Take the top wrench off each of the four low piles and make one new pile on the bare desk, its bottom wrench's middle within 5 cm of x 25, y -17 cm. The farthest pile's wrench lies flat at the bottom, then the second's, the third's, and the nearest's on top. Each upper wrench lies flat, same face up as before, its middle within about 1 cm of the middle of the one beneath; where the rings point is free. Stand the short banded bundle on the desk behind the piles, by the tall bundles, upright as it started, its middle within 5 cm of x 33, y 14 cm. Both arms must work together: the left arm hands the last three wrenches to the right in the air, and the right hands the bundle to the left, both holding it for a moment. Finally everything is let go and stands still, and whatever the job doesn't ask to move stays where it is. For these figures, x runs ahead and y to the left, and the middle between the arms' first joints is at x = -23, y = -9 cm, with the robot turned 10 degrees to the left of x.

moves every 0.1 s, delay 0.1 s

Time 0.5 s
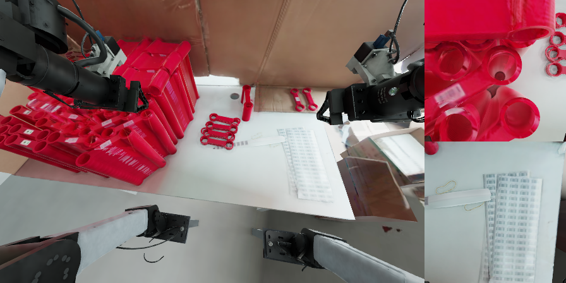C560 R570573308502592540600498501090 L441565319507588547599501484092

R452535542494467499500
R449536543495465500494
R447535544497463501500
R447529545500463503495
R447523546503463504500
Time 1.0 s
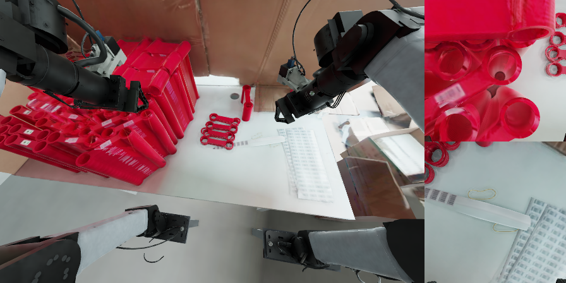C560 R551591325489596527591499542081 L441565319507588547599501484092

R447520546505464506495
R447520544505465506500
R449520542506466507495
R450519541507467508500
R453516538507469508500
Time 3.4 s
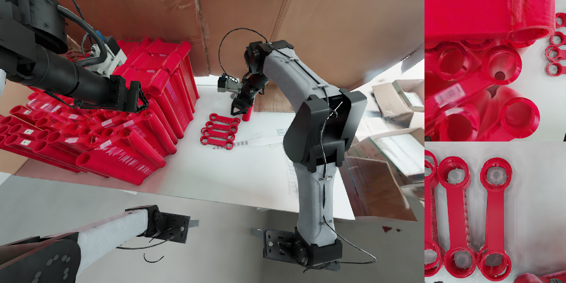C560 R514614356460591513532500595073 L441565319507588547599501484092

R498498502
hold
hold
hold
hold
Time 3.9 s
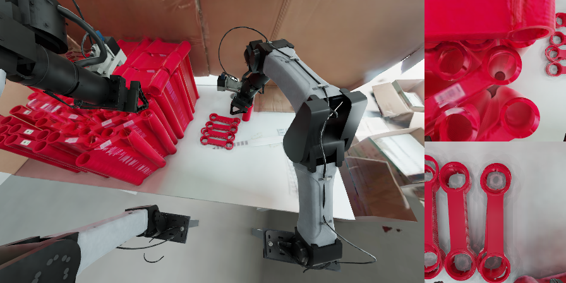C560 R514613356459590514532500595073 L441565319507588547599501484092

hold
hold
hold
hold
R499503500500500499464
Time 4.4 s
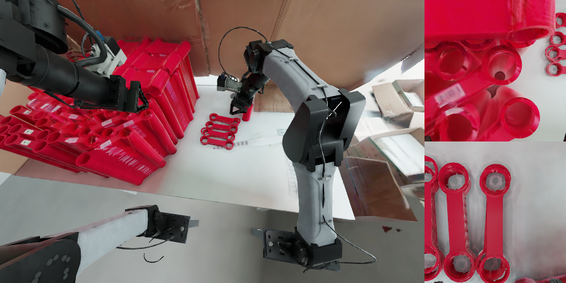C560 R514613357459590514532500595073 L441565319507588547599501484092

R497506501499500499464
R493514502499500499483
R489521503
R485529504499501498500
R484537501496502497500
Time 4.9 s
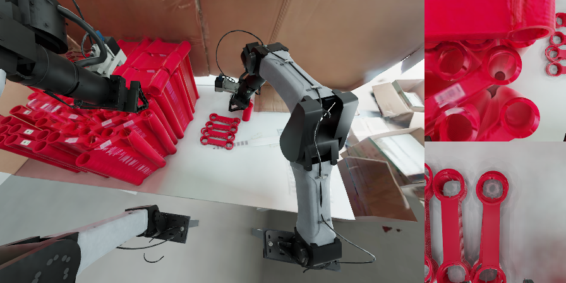C560 R510616359458589516530497595037 L441565319507588547599501484092

R485543499494502496500
R487543499494503495500
R493536499495503495500
R496528500497503496500
R501520500498503497500
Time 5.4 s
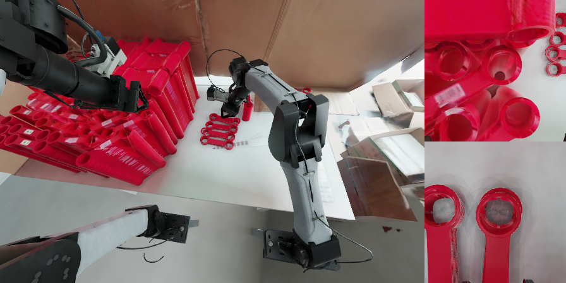C560 R503628360459590512529501596037 L441565319507588547599501484092

R503516499498503497500
R505516496497503497500
R505517496497503497500
R505516495497503497500
R504514496497502497500
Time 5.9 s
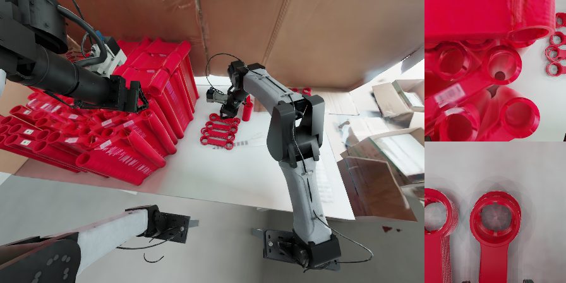C560 R502631361459590513530500595037 L441565319507588547599501484092

R505512496498502497500
R504510496498502497500
R504510496498502497500
R504509496498502497500
R504509496498502497500
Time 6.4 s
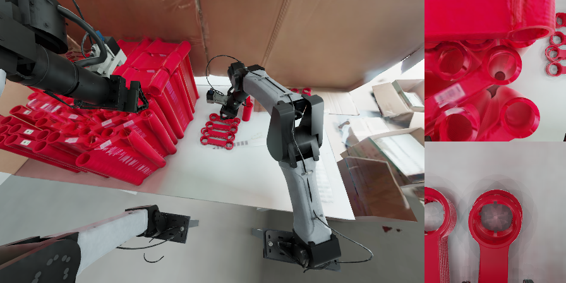C560 R502631361459590513530500595037 L441565319507588547599501484092

R504509496498502497500
R504509496498502497500
R504506497498502497500
R502502499
hold
hold
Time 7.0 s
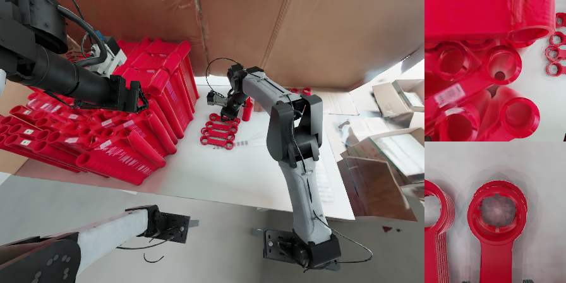C560 R503634360462592512532501595037 L441565319507588547599501484092

hold
R501500500500500500480
R501500500500500500480
R500500500500500500490
hold
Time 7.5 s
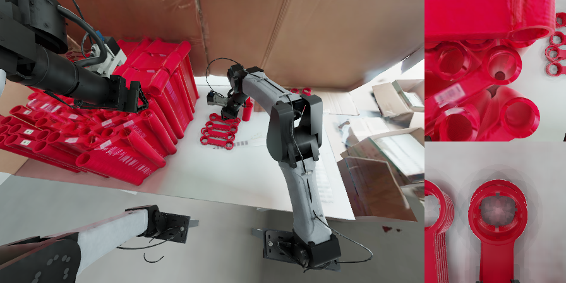C560 R503634360462592512532501595020 L441565319507588547599501484092

hold
hold
R501500500500500500507
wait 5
R501497499
R501495498
R502488496
R502481494
R506473489 L505500499500499499500
R510465485 L510500499499498499500
R522463479503498501500 L524501497498496497500
R532461479505497501500 L535502496497493495500
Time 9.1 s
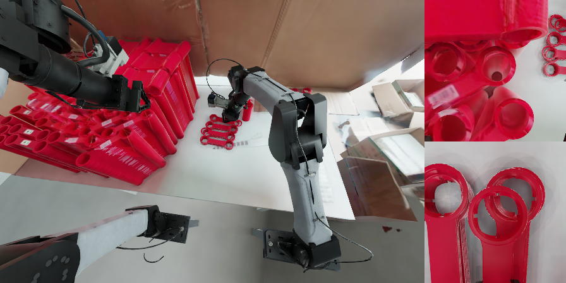C560 R505633354464593507532506595020 L444565319508588547599500483092

R546465481507496502500 L549502494495489493500
R556470485508496503500 L557503493493484491500
R560476485507494503500 L561505496493479490493
R560480485507493503500 L562502500494474489493
R557481488507492503500 L555508506493469489493
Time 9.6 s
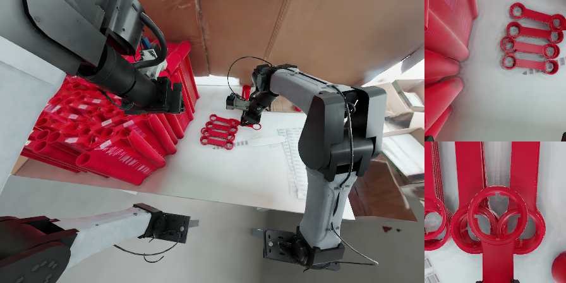C560 R529628345464593506532506595020 L472570315513592536599489491086

R555481491507491503500 L549515512492464488500
R550481503508491503500 L539527520490459488492
R545482513508491503500 L535534526490455488493
R535487526509491503500 L529540530489453489492
R527499532508492503500 L526545530488452490495
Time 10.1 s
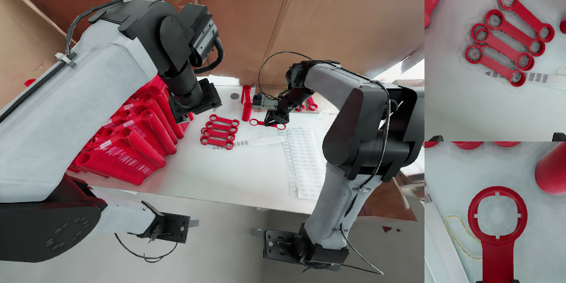C560 R551625345463593507527504596020 L489584321509596525591481538074

R516512525505493502500 L523546532487452492495
R510514519504495502500 L521544533486453493500
R505508513504496502500 L519538536487454495500
R503503511504497502500 L515534537487455496500
R503498509505498502500 L510528534489460498500
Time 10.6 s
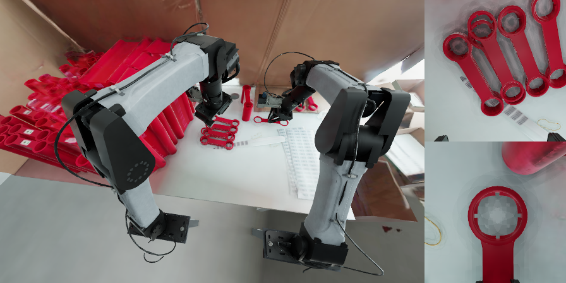C560 R555632350462593504523505597020 L498605334501600508556493583069

R503496508504499502500 L508523530491465498500
R503495507504499502500 L507514523495474498500
R503494507504499502500 L506508518497481498500
R503494507504499502500 L504502511499488499500
R502494507504499502500 L502500508500492499500
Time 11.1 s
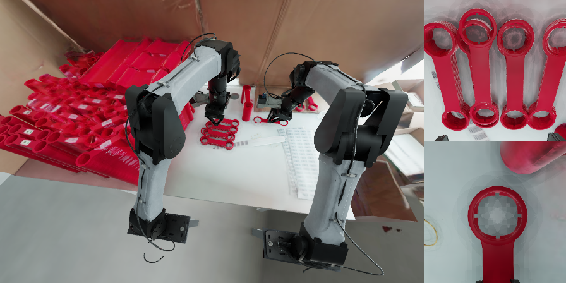C560 R555632350463593505522504597020 L500612341499600498529502596069

R503495507504499502500 L501499506501495499500
R503495507504499502500 L501498505501497499500
R502495507504499502500 L500499505
R503495507504499502500 L500499505
R503495507504499502500 L500499505
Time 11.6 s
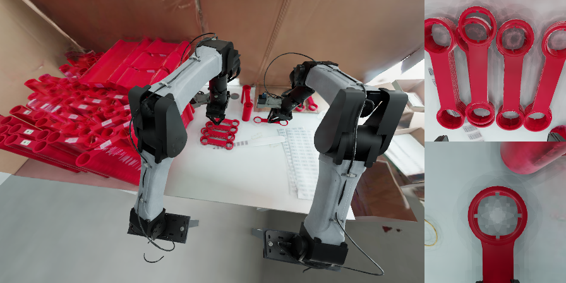C560 R555632350463593505522504597020 L501613342499600498526503597069

R503495507504499502500 L500499505
R503495507504499502500 L500499505
R503495507504499502500 L500499505
R502495506503500502500 L500499505
R501496504 L500499505
R499498502 L500500503
hold
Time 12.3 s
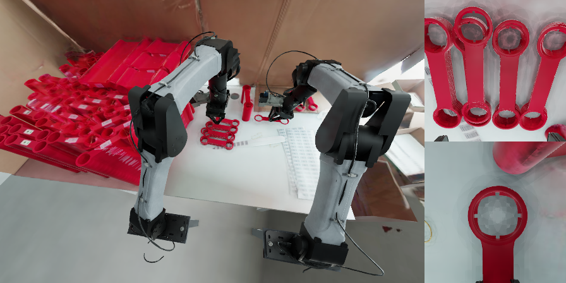C560 R555631352461592507522502598020 L501612343500600499525501597069

hold
hold
R500502501 L500504501500500499467
R500503502 L500506502500500499467
R501508503 L497515502499501500484
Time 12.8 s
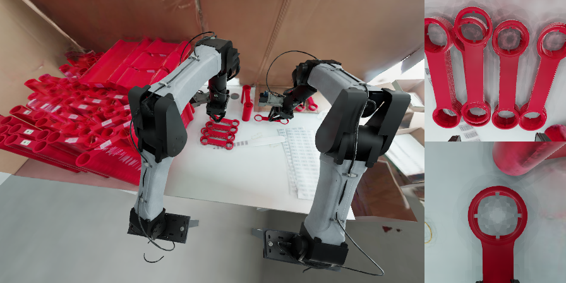C560 R555631352461592507522502598020 L501612343500600499524501597045

R501511503 L495524502
R502512503 L493532501498502501500
R502513502 L492535502498503501500
R501512501 L492534500498504501500
R501510500 L493531500498505501500
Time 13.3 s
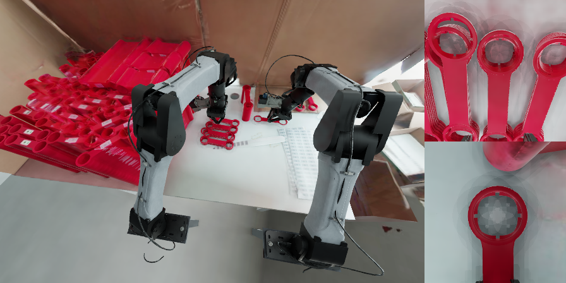C560 R556636354461592508522501598020 L500623347502600500523499597037

R501507499 L494526498498505501500
R500505499 L495522497498505501500
R500505499 L495519495498504502500
R500505498 L496516494497504502500
R500504498 L496514494497503502500
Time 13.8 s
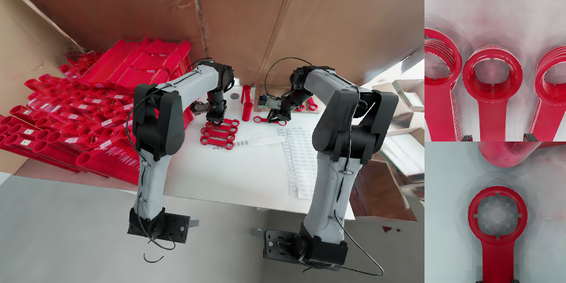C560 R556637354461592508522501598020 L499629348502600501525499597037

R500503499 L496513495498503501500
R500502498 L496512495498503501500
R500502498 L496510495498503502500
R500502498 L497507495498503501500
R500502498 L497507495498502501500
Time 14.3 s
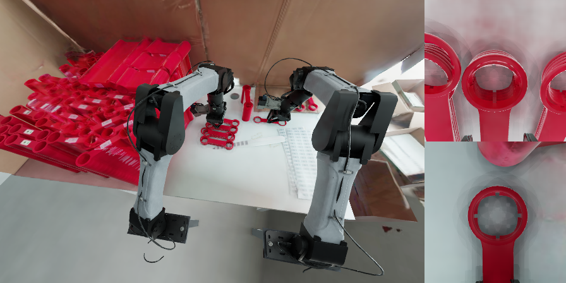C560 R556637354461592508522501598020 L499631347502600500526499597037

R500502498 L497507495498503501500
R500502498 L497507495498502501500
R500502498 L497507496498502501500
R500502498 L497507496498502501500
R500502498 L497507496498502501500
R500502498 L497507496498502501500
R500502498 L497507496498502502500
R500502498 L497507496498502501500
R500502498 L497505496
R500502498 L498503497
R500502498 L499502498
R500502498 L499501498
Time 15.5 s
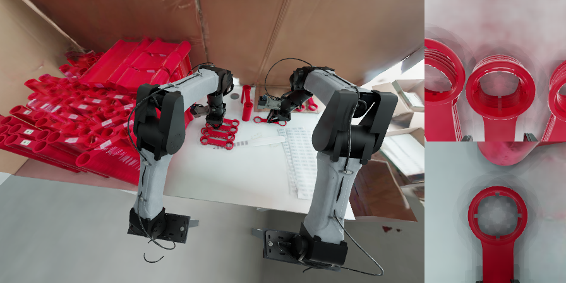C560 R556637354461592508522501598020 L498632347501600499526501596037

L499502498
L499501498
hold
hold
hold
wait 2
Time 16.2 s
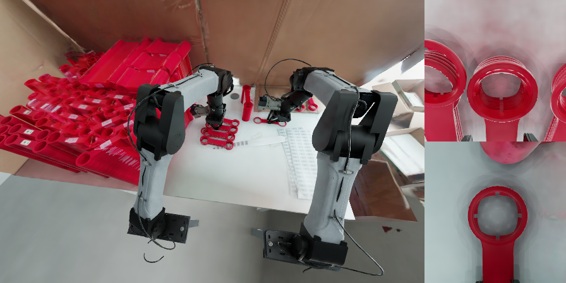C560 R556638354461592507522502598020 L498633346501600498527502596037

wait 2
L500498501
L501498501
L501498502
L501498504
L502498504
L502498504
L502498504
L502498504
L502498504
L502498504
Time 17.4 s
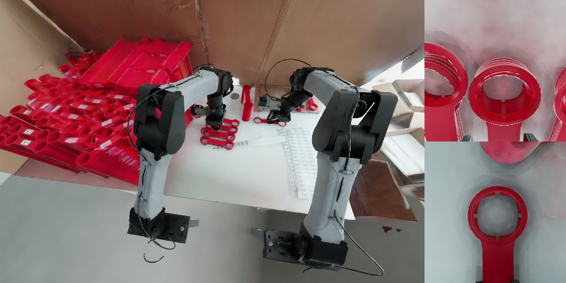C560 R556638354461592507522502598020 L498633347501600498527502596037

L501499503
hold
hold
hold
R500500500500501500523 L500500501500500500480
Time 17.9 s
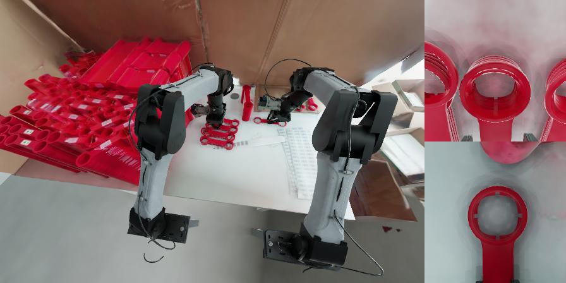C560 R556638354461592507522502598020 L498633347501600499527501596037

R499500500500501500523 L500500501500500500480
R499500500500501500512 L500500500500500501490
R500500500
hold
hold
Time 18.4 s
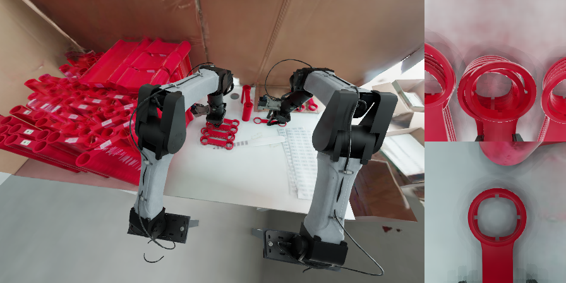C560 R556638354460591508522501598042 L498633348501600499527501596020

L499500499500500501507
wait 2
R501497499 L500497500
R501495498 L500495500
R501489497 L502489500
R500483495 L505485499501501500500
R499475491501501500500 L513482494501503500500
R498467486502502501500 L520481490501505500500
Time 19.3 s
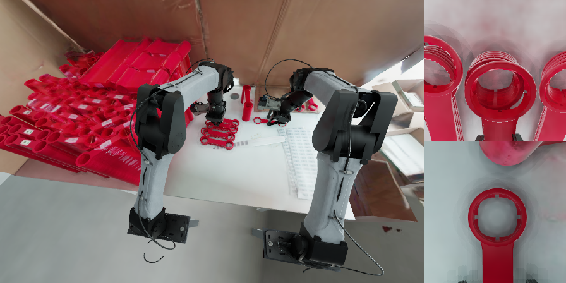C560 R556638353460591507522502598042 L498629347501600498527502596020

R494462478505505506505 L533484482502507500500
R492457475509508510505 L542487476502510500500
R489455468511512515507 L546490470501510500500
R485457462511514520505 L546490471501509500500
R482460457510514523508 L540493474501507500500
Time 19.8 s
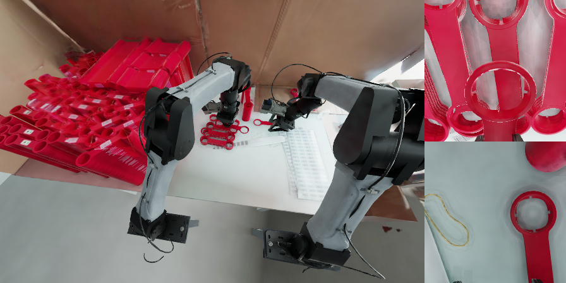C560 R553630339451586517531499595050 L513623338501600499541501591020

R480462456510513525506 L535495477501506500500
R480464461509511525506 L525497483501504501500
R481465465508510524500 L518498488
R485469476506507519500 L510499493
R488473484505505515500 L505500496
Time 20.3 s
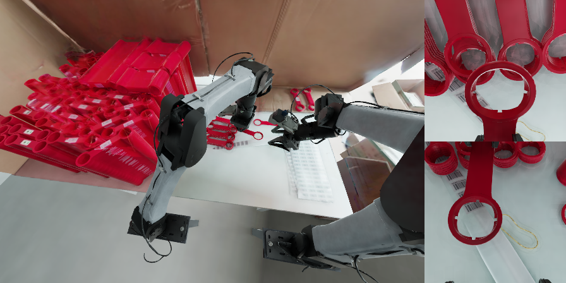C560 R548622322435569532545501589058 L523622332501600499548500588020

R493478495505503510500 L503500497
R496481499504502507500 L503500497
R498483502503501504500 L503500497
R499485502503501502500 L503500497
R499485502503501502500 L503500498
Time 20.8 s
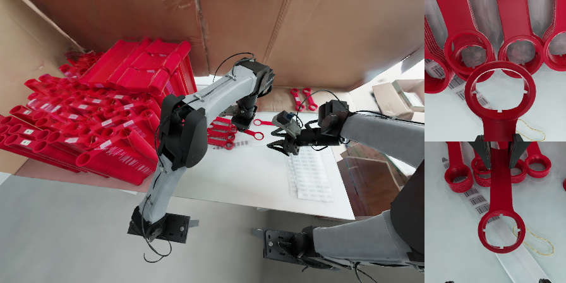C560 R546621320431563535547503588058 L523622332501600499547500588020

R499485502504501502500 L503500497
R499485502504500502500 L503500497
R499486502504500501500 L502500497
R500486503504500501500 L502500497
R500486503504500501500 L502500497
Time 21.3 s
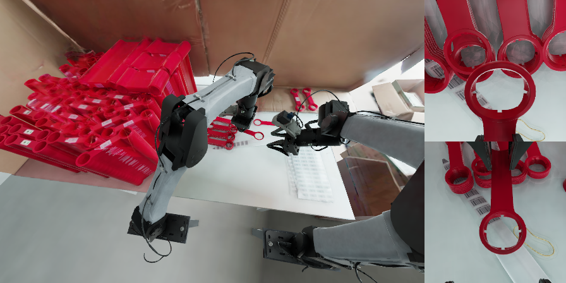C560 R546620320431563535548504588058 L523622332501600499547500588020

R500486503504500501500 L502500497
R500486503504500501500 L502500497
R500486503504500501500 L502500497
R500487503503500501500 L502500497
R500490502 L502500498
R501493503 L502500498
R501494503 L502500498
R501495503 L502500498
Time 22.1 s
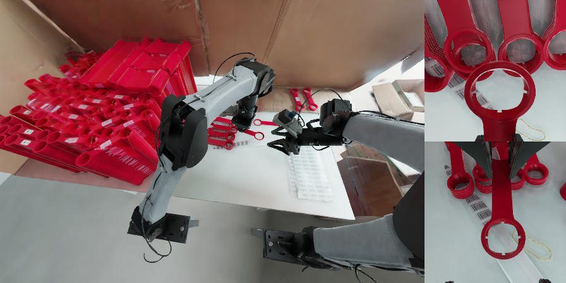C560 R546618320430561536547503588058 L524622332501600499547500588020

R501495504 L502500498
R501495503 L501500498
R501495503 L501500498
R501495503 L501500498
R501495503
R501495503
R501495503
R501495503
R501495504
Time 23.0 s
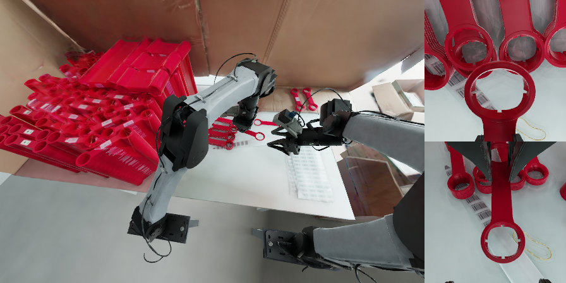C560 R546618320430561536547502588058 L524622331501600500547500588020

R501496503
R501497502
R501498502
R501498502
R501498502
R499499503
R497501504
R491504507
R487508510
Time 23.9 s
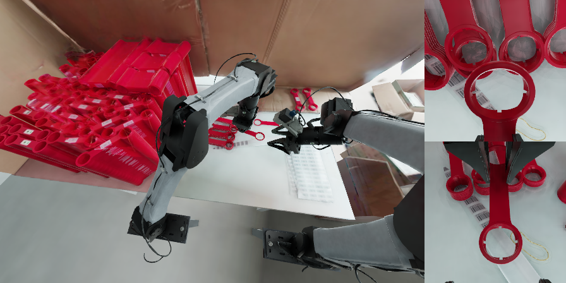C560 R546617321430561537548501588058 L524622331500600500547500589020

R481513508498500500496
R480518505495500501500
R482522501493501501495
R486525498492501500500
R489527496491501500500
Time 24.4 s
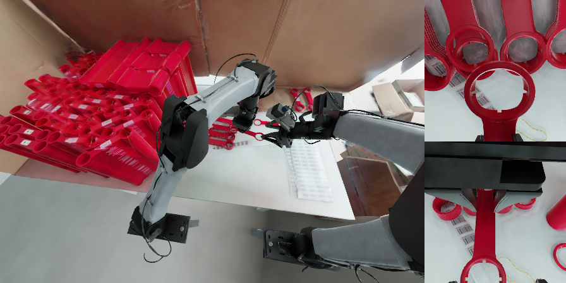C560 R540615327430558541547494588054 L524622331500600499547500589020

R491526495491501500500
R493525495492501499500
R494523494492501499500
R496523494492501499500
R496523494493501499500
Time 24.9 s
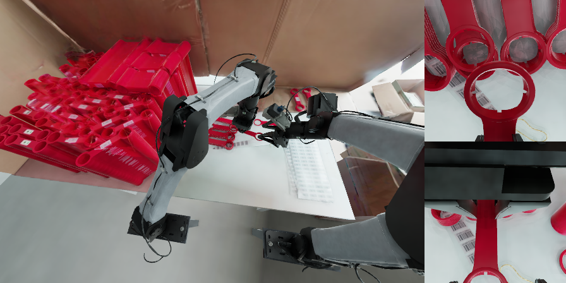C560 R538617327430558540547496588053 L524622331500600499547501589020

R497522494493500499500
R497522493493500499500
R497521493493500499500
R497521493493500499500
R497521493493500499500
R497521493493500499500
R497521493493500499500
R497521493493500499500
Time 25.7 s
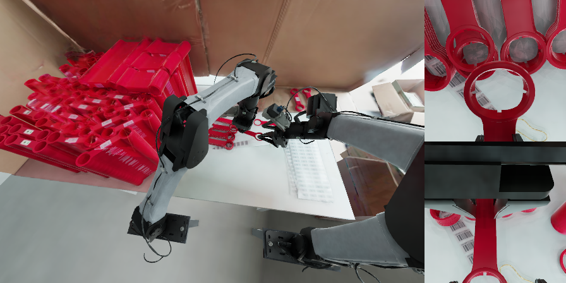C560 R538618328430558540548497588053 L524622331500600499547501589020

R497517493494500499500
R498510496497500499500
R499504498
R500503499
R499502499
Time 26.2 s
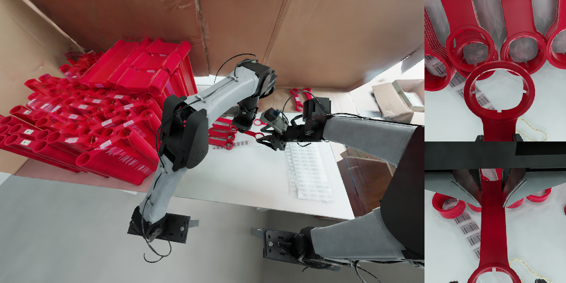C560 R537622326430561537548501588053 L524622331500600499547501589020

hold
hold
R500502500
R500503500
R500502500
R500502500
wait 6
R500500500500500500460
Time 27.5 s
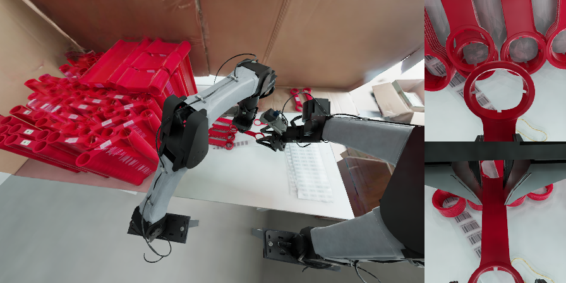C560 R537623326430561537548501588053 L524622331500600499547501589020

R500499500500500500460
R500499500500500500464
R500499501500500500464
R500499501500500500464
hold
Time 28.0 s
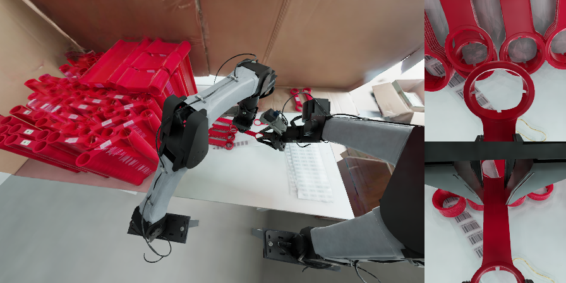C560 R537623326430561537548501588037 L524622331500600500546500589020

L500499500499501500514
L500499500499501500513
L502499501500501499507
L503499503
R500498501 L503499503
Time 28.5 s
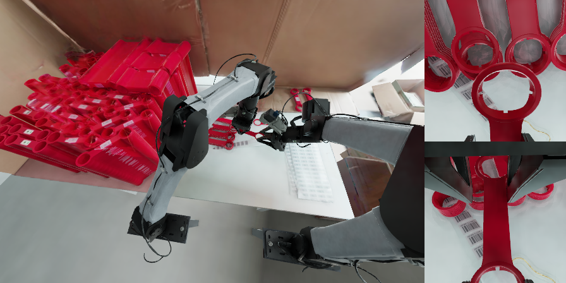C560 R537623326430561537548502588037 L523622331499600499546502589032

R500498501 L502499502
L502498502500501499516
L502497502500501499516
R500499501 L499492503501500498510
R500500501 L496488504
R506502503 L483486507501497498500
